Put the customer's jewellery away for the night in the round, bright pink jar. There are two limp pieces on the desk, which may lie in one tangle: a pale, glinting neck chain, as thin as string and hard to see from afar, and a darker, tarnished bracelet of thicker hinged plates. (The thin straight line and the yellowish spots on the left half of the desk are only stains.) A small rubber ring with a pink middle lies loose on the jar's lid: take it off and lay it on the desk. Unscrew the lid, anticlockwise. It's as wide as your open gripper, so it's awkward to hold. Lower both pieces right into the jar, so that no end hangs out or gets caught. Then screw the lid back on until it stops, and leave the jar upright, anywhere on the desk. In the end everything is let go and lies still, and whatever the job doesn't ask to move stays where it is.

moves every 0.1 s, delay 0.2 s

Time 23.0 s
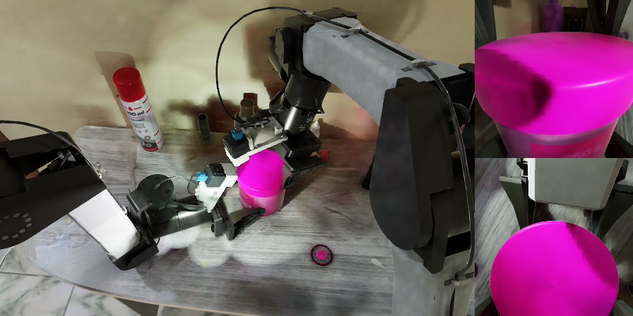C555 R511623331473594481450503587088 L503638329593510535535499406081

R500489501500498502490
R499491501
R500491500
R500491500
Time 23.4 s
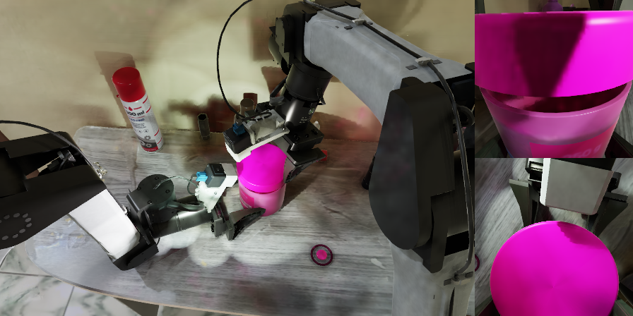C555 R510619332472594481447501585088 L503638329593510534535499406081

R500492500
R500495500
R500498500
hold
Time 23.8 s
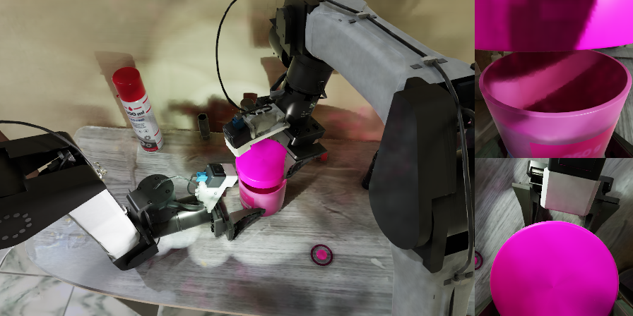C555 R510616332472594482447500585088 L504638329593510534534499406081

hold
hold
hold
hold
hold
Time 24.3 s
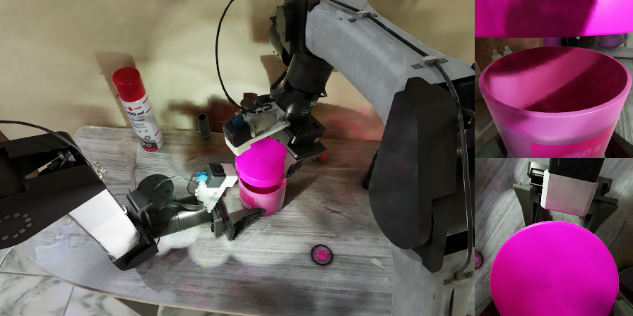C555 R510615332472594482446501584088 L504638329593510534534499406081

hold
hold
hold
hold
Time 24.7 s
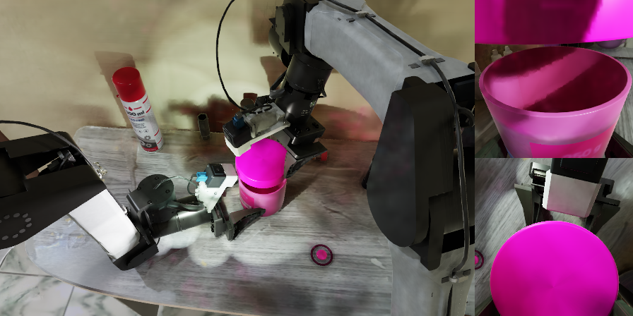C555 R510616332472594481446501584088 L504638329593510534534499406081

hold
hold
hold
hold
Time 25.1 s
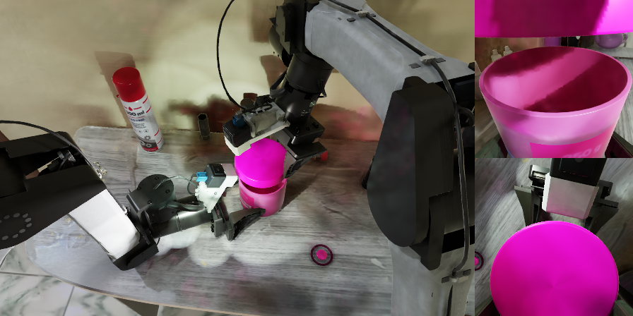C555 R510616332471594481446501584088 L504638329593510534534499406081

hold
R509500496500504500490 L499500500500500500514
R517499493500509500490 L499500500500500500513
R526498488499513500490 L486495495499500504511
R530493484500516500490 L474489491497500507500
R522489486502514501490 L474482492498500506500
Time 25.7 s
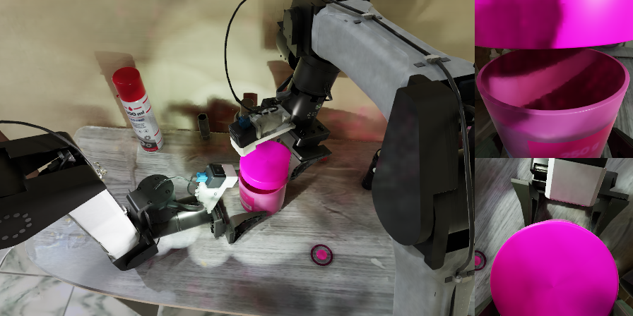C555 R513617331471593479449503586088 L503639328594511533534499406092

R523489485502516501490 L473475496502502508500
R526491483501518501490 L472473495504506512500
R532493480500520500490 L474470493508510514500
R534492480501521500490 L479465494511513512500
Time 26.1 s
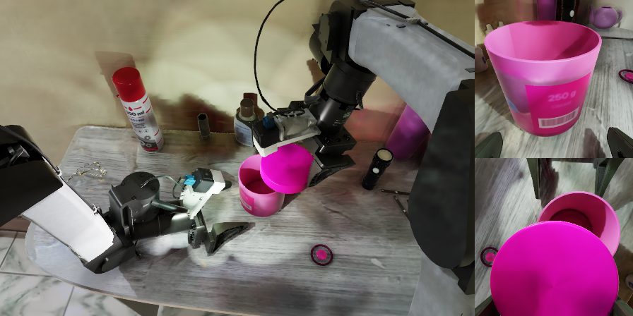C555 R522616328468593485463502593088 L494640323591529529532496405092

R533493480501521500490 L482470492512515513500
R532493480501521500490 L482474492513515514500
R532494480500521500490 L484471495514516513500
R532495480500521500490 L487467499516516511500
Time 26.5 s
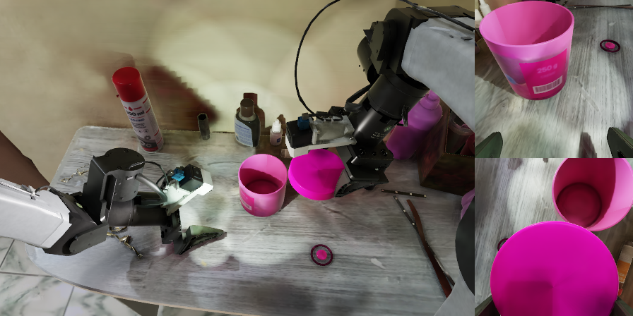C555 R535615323465593492484502599088 L484636318585549517520499402092

R532496481500521500490 L489463504517516510500
R532496481501521500490 L489464504516516511500
R528497482501519501490 L488466505516516512500
R524497483501517501490 L488468506516516512500
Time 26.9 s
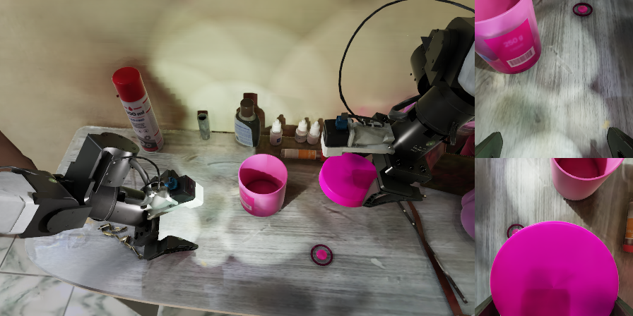C555 R547613318464593500506503600088 L475634311575567504503503400092

R516498487501513501490 L487472508517516512500
R510499489501510500490 L486475509517515513500
R503499492500506500490 L485480509516515514500
R499500493500504500490 L485484508516515515500
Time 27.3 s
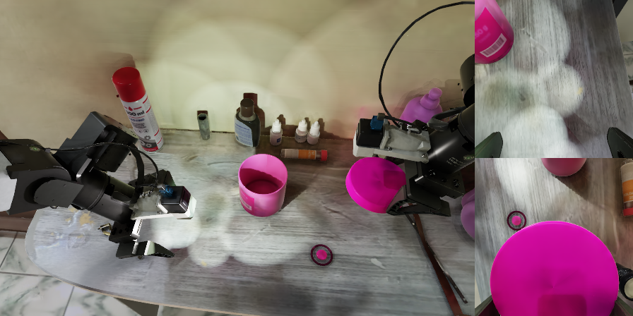C555 R555612314464593506523502597088 L469630307560579494484505401092

R498500494 L485489507516515515500
R498500494 L484494506515515516500
R498500494 L484498503513516517500
R498500494 L484501503513516517500
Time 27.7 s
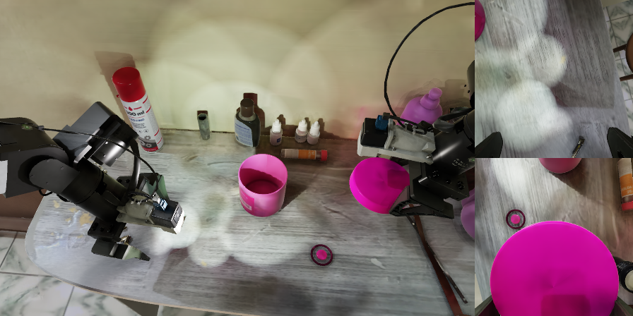C555 R556612314465593507525503597088 L461629305543590491469506405092

R498499495 L485504504512516517500
R499499497 L486506503510514516500
L490505505509512514500
L492503506508510511500
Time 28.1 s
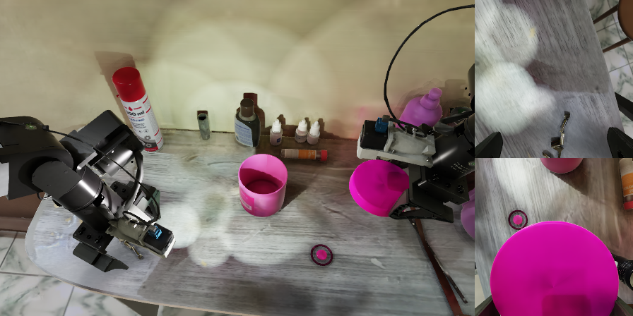C555 R556612312465593507527502596088 L454631301524597492453504412092

L494502507508508510500
L496501507507507508500
L496501506506506508500
L497500506505505507500
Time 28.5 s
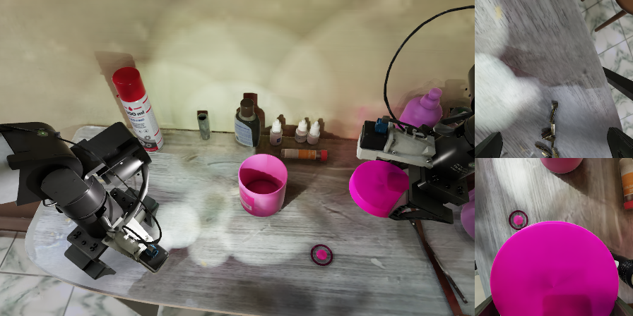C555 R556612312465593508527502596088 L450634300511599494445501417092

L498501505505505507500
L498501505505505506500
L500500506505505505500
L501499506504503503500
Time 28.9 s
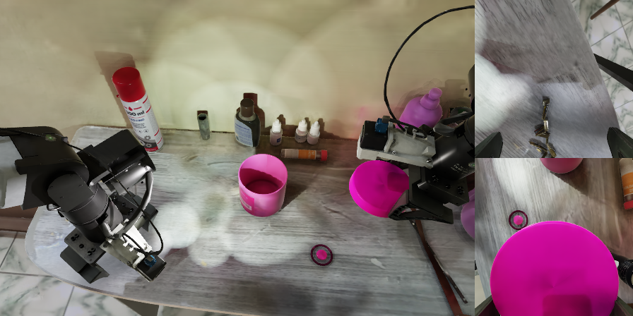C555 R556612312465593508527502596088 L448635299504600495441498419092

L502498506504502502500
L503498506503502501500
L503498506503502501500
L503498506503502501500
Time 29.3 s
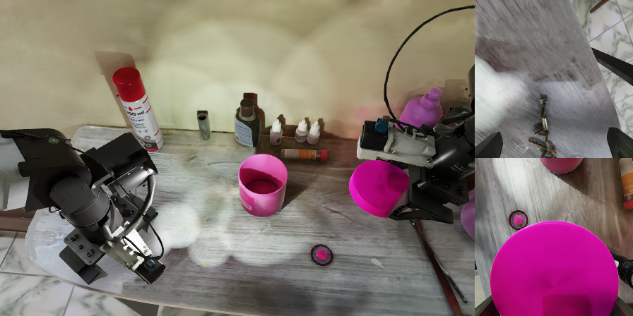C555 R556612312465593508527502596088 L447635299501600497439498421092

L503498505503501501500
L503497504
L502498503
L501499502
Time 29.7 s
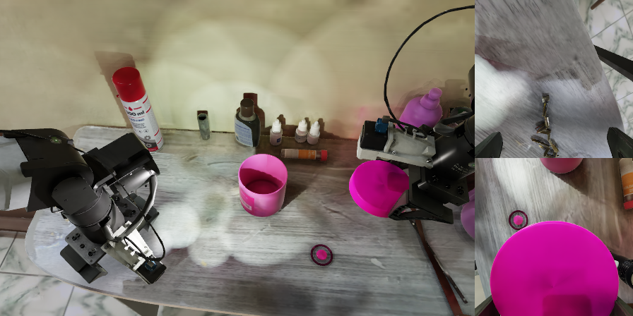C555 R556612312465593508527502596088 L447635300500600499438499422092

hold
hold
hold
L501505502499504500460
L502510504499509500460
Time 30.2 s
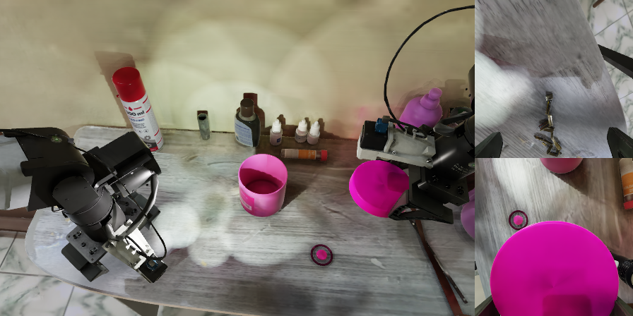C555 R556612312465593508527502596088 L448635301500600500438500422092

L502514505499511500460
L501515506500512499473
L500515504500509500485
L497516500499506501500
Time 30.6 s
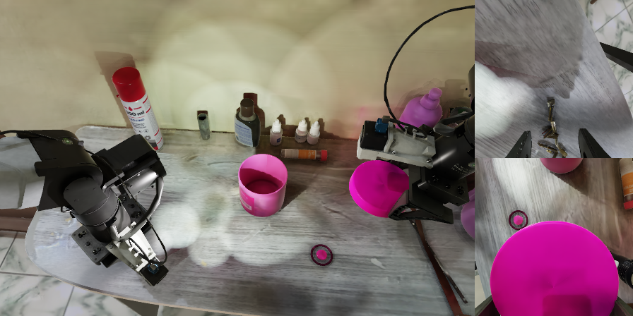C555 R556612312465593508527502596088 L449638302499600499432499427036

L494517498498503501500
L492514496
L490514495498500502500
L491514495
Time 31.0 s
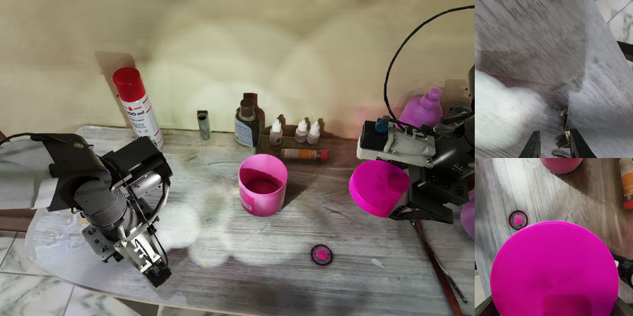C555 R556612312465593508527502596088 L451640303501600501427501431027

L491516495498500502500
L490517495497499502500
L490514495497499502500
L490511495498499502500
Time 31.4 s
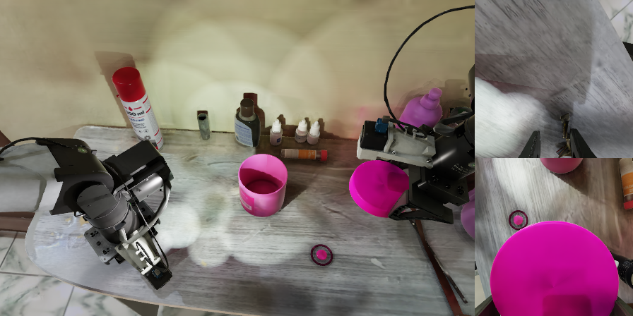C555 R556612312465593508527502596088 L451643303501600501427501432027

L491508495
L491507495
L491507496
L491507496
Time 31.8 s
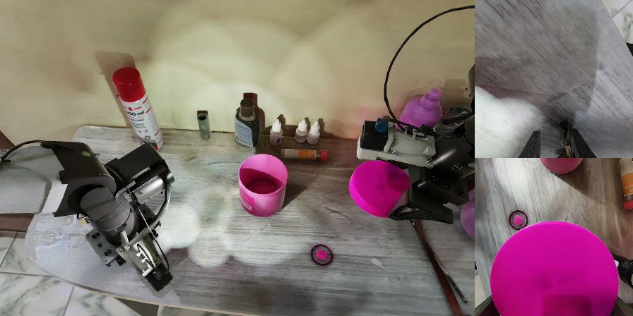C555 R556612312465593508527502596088 L451644303500600500427500432027

L493505497
L496502499
L496502499
L496502499499499500473
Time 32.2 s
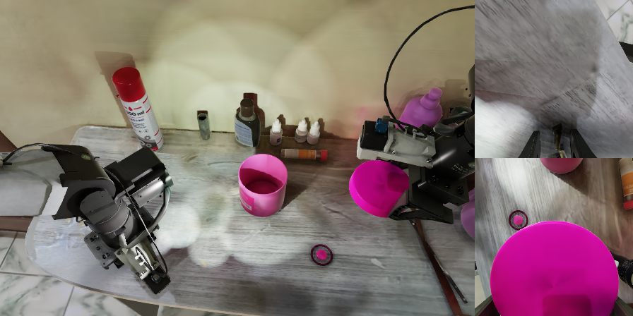C555 R556612312465593508527502596088 L449645302499600499427499432027

L496502499499499500473
L495502498499499501492
L495502498499500501495
L496502498499500501495
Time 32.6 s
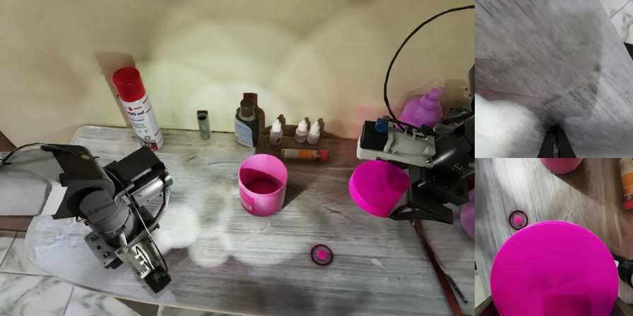C555 R556612312465593508527502596088 L450645302500600500427500432006

L495502498499500501495
L495502498
L496502498
L498487498498497500495
L500472499498494500495
L502453503497490493495
L513435513499485483495
L514425516498482477495
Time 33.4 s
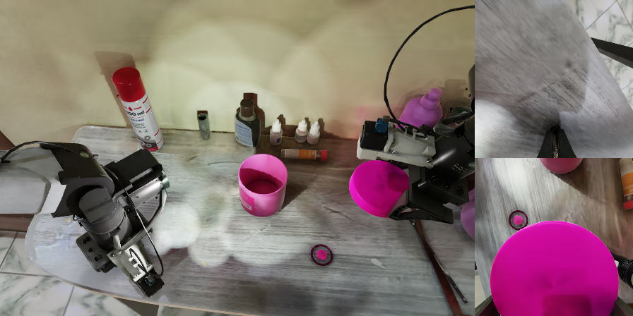C555 R556612312465593508527502596088 L446644300494600494429492431006

L514425513495482476495
L513427510494483476495
L513427509493483475495
L513426508494483475495
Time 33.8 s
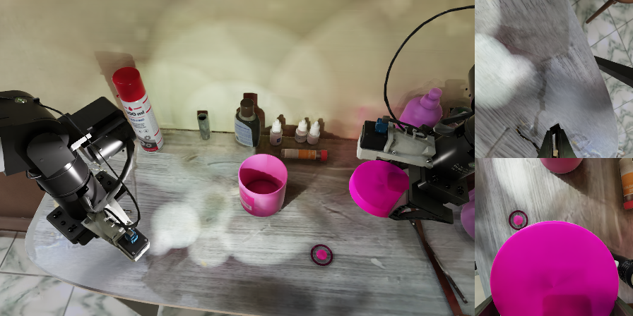C555 R556612312465593508527502596088 L444624303510599489442497419006

L513424508494483474495
L517427508495484474495
L521429508495484474495
L528434509496483474495
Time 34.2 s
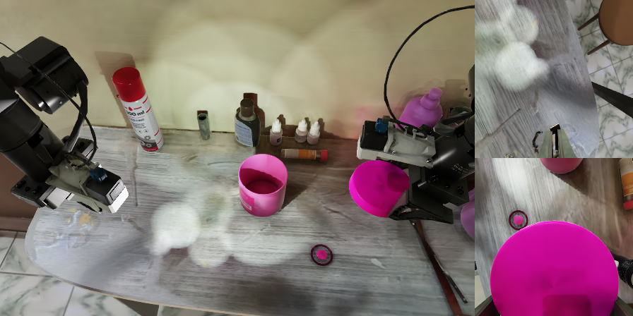C555 R556612312465593508527502596088 L444605306530594484458498409006

L533438510496483474495
L539445510496482474495
L545448513496482474495
L546455510495483477495
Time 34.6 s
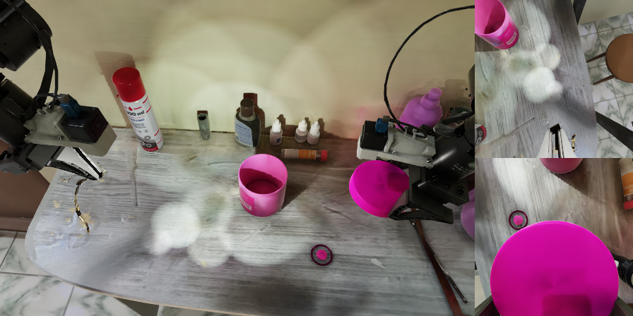C555 R556612312465593508527502596088 L451590311552585488474502404006

L547459506495485479495
L544465501495488481495
L543471500495488483495
L542477500494488485495
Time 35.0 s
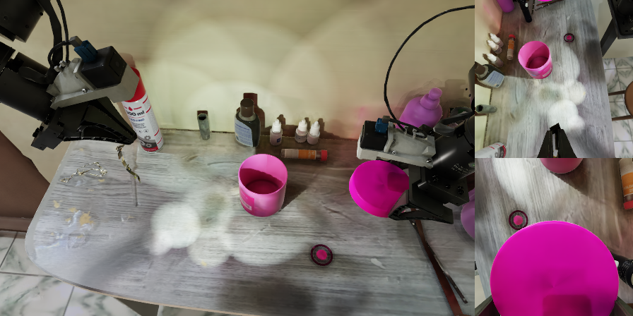C555 R556612312465593508527502596088 L464581319570572500492507401006

L542481499493488486495
L527486497494491491495
L526490500494490492495
L532489506496490490495
